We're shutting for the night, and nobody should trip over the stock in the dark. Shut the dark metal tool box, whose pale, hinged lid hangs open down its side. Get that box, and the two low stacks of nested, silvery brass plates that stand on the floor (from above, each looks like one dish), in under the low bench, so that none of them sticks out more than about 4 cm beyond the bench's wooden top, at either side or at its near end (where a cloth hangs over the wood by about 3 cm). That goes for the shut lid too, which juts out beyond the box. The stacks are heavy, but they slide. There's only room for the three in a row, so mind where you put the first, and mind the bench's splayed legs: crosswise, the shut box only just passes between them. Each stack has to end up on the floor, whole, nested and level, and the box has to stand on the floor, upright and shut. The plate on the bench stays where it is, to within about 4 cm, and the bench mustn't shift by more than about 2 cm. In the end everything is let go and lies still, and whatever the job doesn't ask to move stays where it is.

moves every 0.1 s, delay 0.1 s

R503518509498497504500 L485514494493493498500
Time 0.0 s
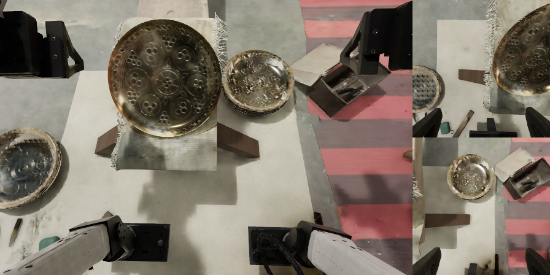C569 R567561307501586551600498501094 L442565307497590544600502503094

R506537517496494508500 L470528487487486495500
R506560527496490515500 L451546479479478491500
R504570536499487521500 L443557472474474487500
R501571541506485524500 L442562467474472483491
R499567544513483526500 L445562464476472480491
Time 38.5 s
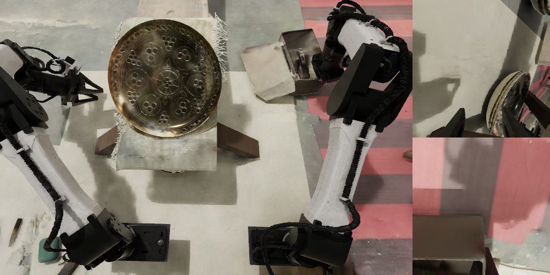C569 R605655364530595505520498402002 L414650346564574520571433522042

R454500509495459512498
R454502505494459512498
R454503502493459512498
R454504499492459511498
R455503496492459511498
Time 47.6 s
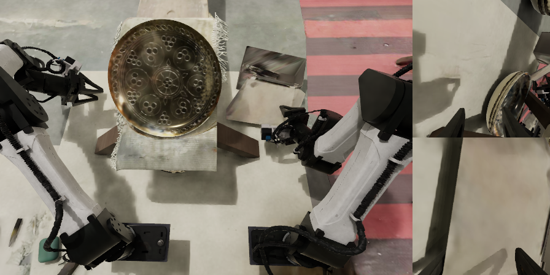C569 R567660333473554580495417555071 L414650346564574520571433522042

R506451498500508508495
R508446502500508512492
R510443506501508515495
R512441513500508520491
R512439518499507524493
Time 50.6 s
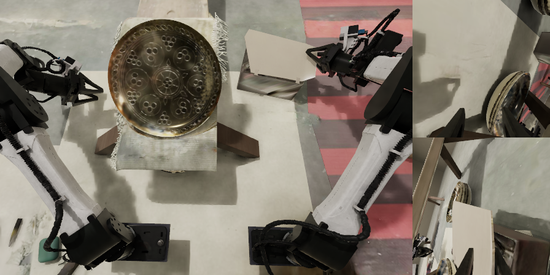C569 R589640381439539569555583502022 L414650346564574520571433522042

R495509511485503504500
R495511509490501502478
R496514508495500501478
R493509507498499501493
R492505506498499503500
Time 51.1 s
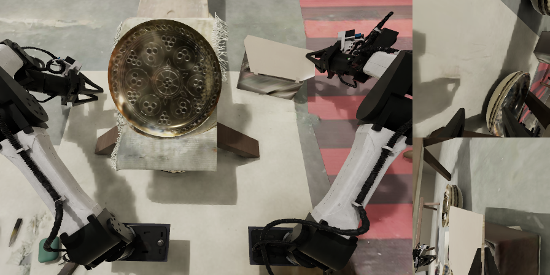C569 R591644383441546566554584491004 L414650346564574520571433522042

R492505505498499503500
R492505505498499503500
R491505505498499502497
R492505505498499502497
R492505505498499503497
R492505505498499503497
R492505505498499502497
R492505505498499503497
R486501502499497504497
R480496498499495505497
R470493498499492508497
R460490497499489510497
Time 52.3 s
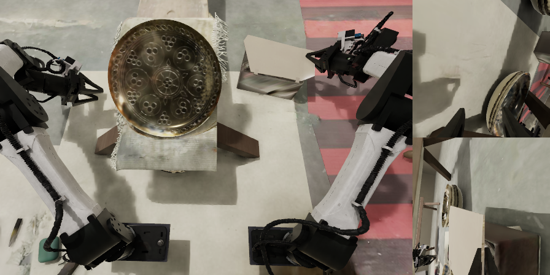C569 R591644383441546566554584491003 L414650346564574520571433522042

R459488497499489510497
R458487497498490511497
R453486496498489511497
R448484495498489511497
R442483494498489511497
R437481493497489511497
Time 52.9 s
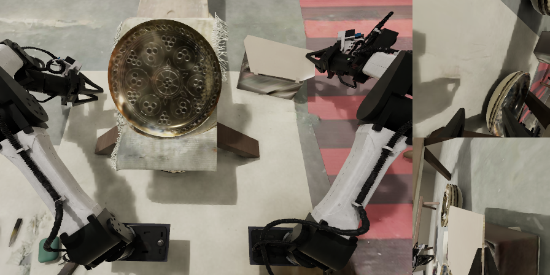C569 R591644383441545567556583493003 L414650346564574520571433522042

R432480492496488512497
R429478492496488512497
R427477491496488513497
R426477490496488513498
R428475490496488514498
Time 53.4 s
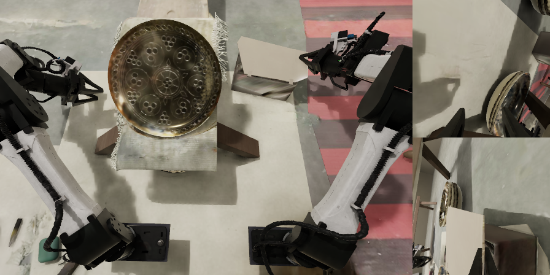C569 R583644381443546568557582493003 L414650346564574520571433522042

R430474489496489514498
R432472489496489514498
R433473488496490514498
R432471488496490514498
R432471487496490514498
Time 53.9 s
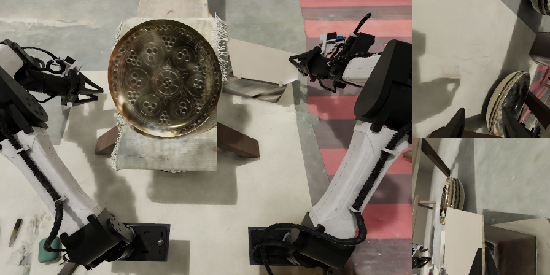C569 R575644379444547568558581492002 L414650346564574520571433522042

R432472488497490514498
R433473488497491514498
R434473488497491514498
R435474488497491514498
R436472489497491514498
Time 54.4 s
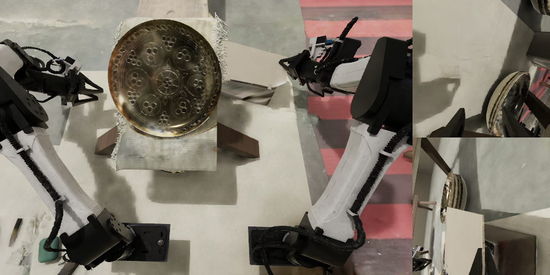C569 R566645376445547569558581490003 L414650346564574520571433522042

R436472489497491514498
R436473489497491514498
R435473489498491513498
R434474489498491513498
R434475489498490513498
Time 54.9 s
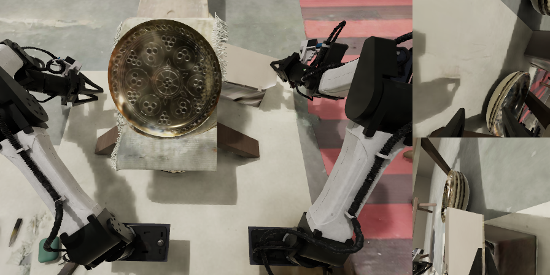C569 R558645373448547571558581488003 L414650346564574520571433522042

R441475491498490513498
R443473491499489513498
R444473491499489513498
R444474490499489513498
R446474491499489513498
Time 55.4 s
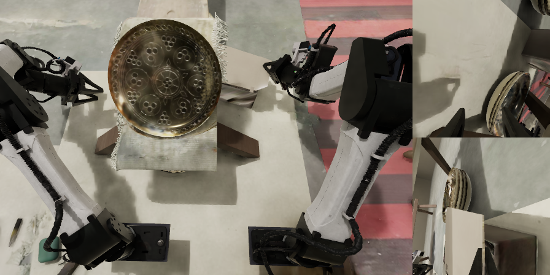C569 R553645373449547572557581487003 L414650346564574520571433522042

R446472491499488512498
R446470492499488512498
R445471491499488512498
R444469492499488512498
R446467492499488513498
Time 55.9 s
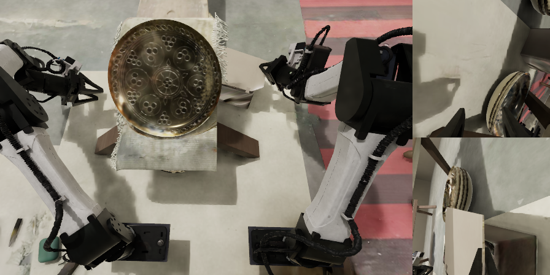C569 R550645372450547573557581486003 L414650346564574520571433522042

R450467493500488513498
R453466493500488513498
R456464494500488513498
R457463494500488512498
R500500500500500500498
hold
R498499500
R496498500
R495498500
R496498500
R498498500
R498498500
R498498500
R498499500
R498499500
R498498500
R498499500
R498499500
R498499500
R498499500
R498499500
R498499500
R498499500
R498499500
R498499500
R498499500
hold
R498499500
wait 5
R489497497500496502498
R479496494500492504498
R470495492500489506498
R460494489500485508498
R459493488500486508498
R457493487500486508498
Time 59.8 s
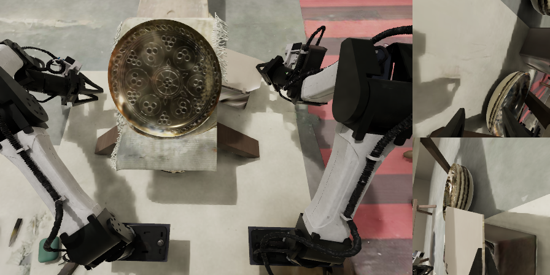C569 R547645371449548572557581487003 L414650346564574520571433522042

R457493486500488508498
R458490486501490507498
R457489486501492507498
R455488486501493506498
R453486488501493506498
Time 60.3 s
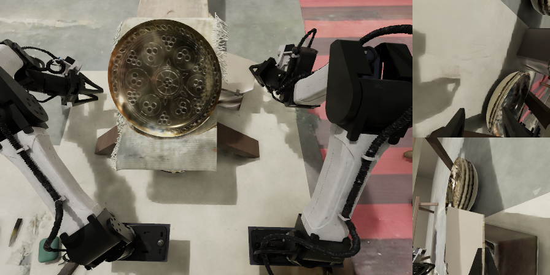C569 R541645370449546572556582488003 L414650346564574520571433522042

R453486490501493506498
R455483493502493506498
R456482495502493506498
R457480498503493506498
R458477501504492506498
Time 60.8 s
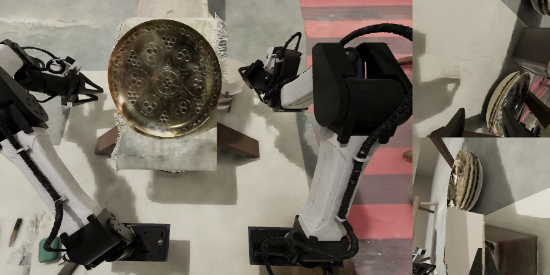C569 R532645368449546573557581488003 L414650346564574520571433522042

R459476503504492506498
R459475506505491506498
R460472510505491506498
R459471513506490506498
R459472516506489506498
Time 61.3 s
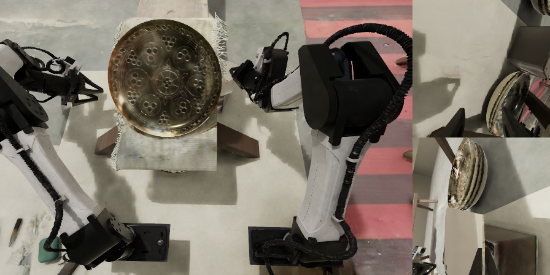C569 R524645368448548571558581488003 L414650346564574520571433522042

R462472520507489506498
R465473523508489506498
R468473524509489506498
R469474525510488506498
R468474525510488505498
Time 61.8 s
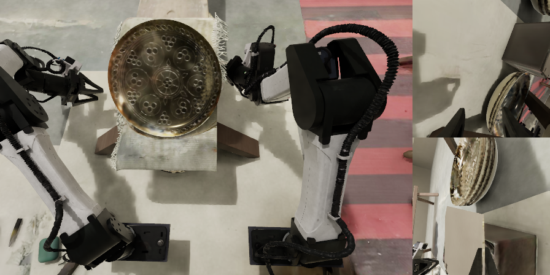C569 R515645371443549566558581490003 L414650346564574520571433522042

R468475525510487505498
R468473524510486505498
R468471524510486505498
R468472523509486505498
R469473521509485505498
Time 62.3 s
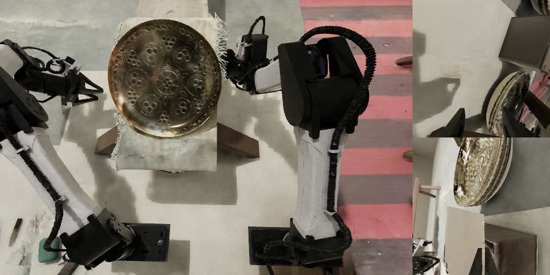C569 R509645377437548561558581496003 L414650346564574520571433522042

R470473520510486505498
R472473517510486505498
R476474514509488505498
R477473513509489505498
R476473512509489505498
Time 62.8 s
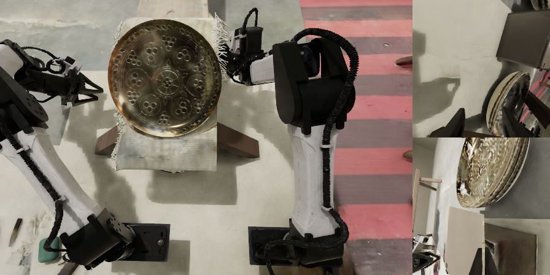C569 R505645381433548557559581500003 L414650346564574520571433522042

R475474513509488505498
R474474513509488505498
R476475512509489505498
R479475509508490505498
R481476508508491505498
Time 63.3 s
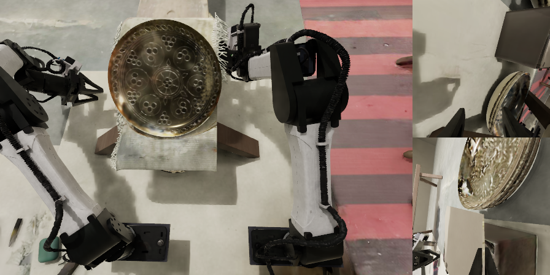C569 R503645383431548554559581503003 L414650346564574520571433522042

R481474507508491505498
R482475507508492505498
R500500500500500500498
hold
hold
hold
hold
hold
hold
hold
R508498506501503499498
R516495511502506498498
R517493512503506498498
R522491516503508497498
R526489519504509497498
R530488521504511496498
R531488522505511496498
R531488523505511496498
R533488523505511496498
R536488524505511496498
R536488524505511496498
R539488524505511496498
R542489525505511496498
R542489525505511496498
R541489525505511496498
R541489525505511496498
R541490525505511496498
R541490525505511496498
R500500500500500500498
R500500500
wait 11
R501500501500500500516
R501499500500500500516
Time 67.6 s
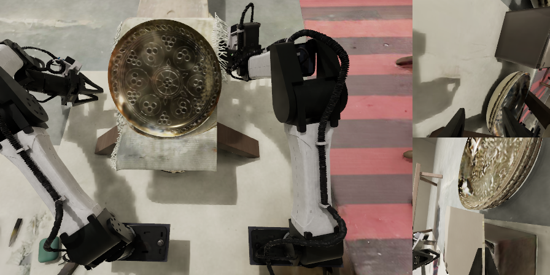C569 R503645383431548554559581503004 L414650346564574520571433522042

R509495494501500499516
R511491487502499499505
R516487476502497499509
R523482471502497498507
R518484479504497498500
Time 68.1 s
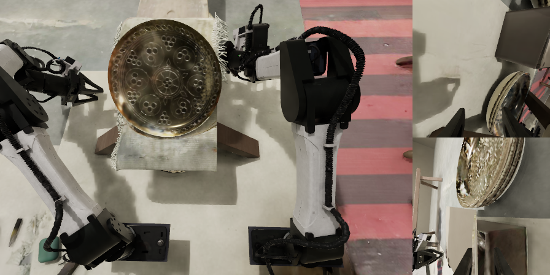C569 R511643379432549554557582497027 L414650346564574520571433522042

R521486484505496497506
R521491486505494497506
R522496483504494497500
R515498485503494497500
R510499485503494497507
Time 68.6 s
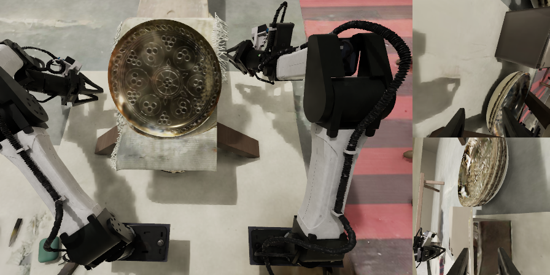C569 R523639377433547557556583498033 L414650346564574520571433522042

R504499484502493497507
R503498483502493497500
R503498484502493497500
R504498486502494497500
R503500486502495497500
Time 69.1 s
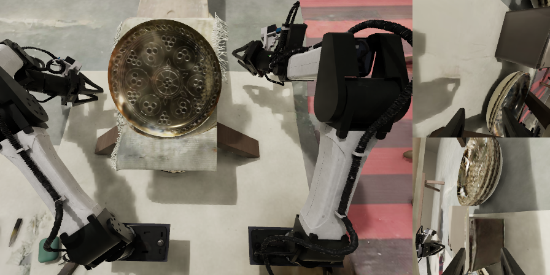C569 R530638376432547557557582499039 L414650346564574520571433522042

R500501486501495497500
R498500486501494497500
R499500487501494497500
R497499488501494497500
R495499489502495497500
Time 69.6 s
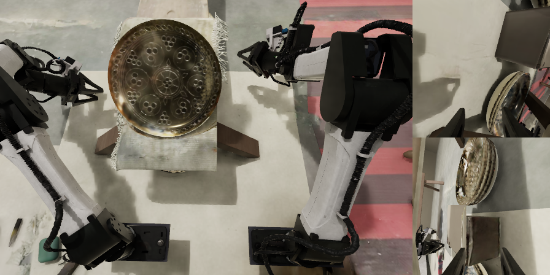C569 R534638375433548556557582499039 L414650346564574520571433522042

R492498490502495497500
R491497490502495497500
R491498490502495498500
R491499490502495498500
R491500491502495498500
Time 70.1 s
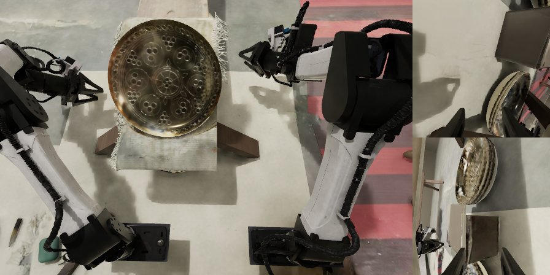C569 R534637374432548556558582500039 L414650346564574520571433522042

R494501494501497498500
R495502496
R496501498
R496501499
R497500500
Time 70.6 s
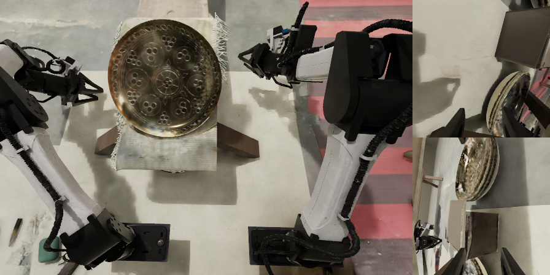C569 R533637373432548555559581503039 L414650346564574520571433522042

R498500500
hold
hold
hold
hold
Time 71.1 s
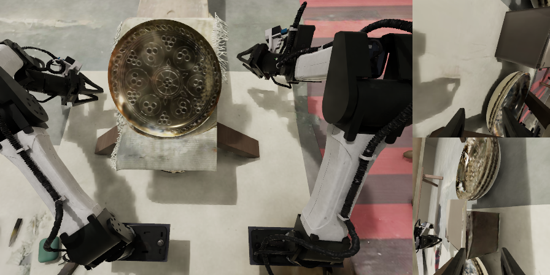C569 R532637372431548555559581503039 L414650346564574520571433522042

hold
hold
hold
hold
hold
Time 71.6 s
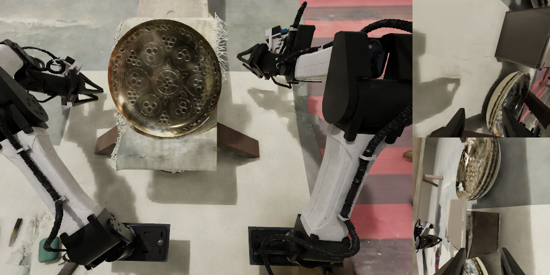C569 R532637372431548555559581503039 L414650346564574520571433522042

hold
hold
hold
hold
hold
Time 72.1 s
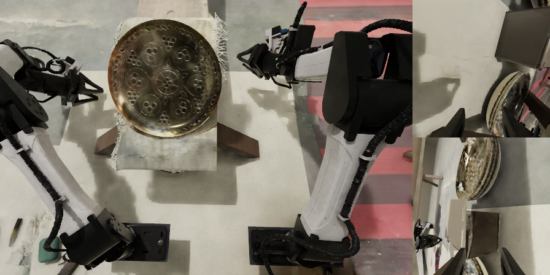C569 R532637372431548555559581503039 L414650346564574520571433522042

done
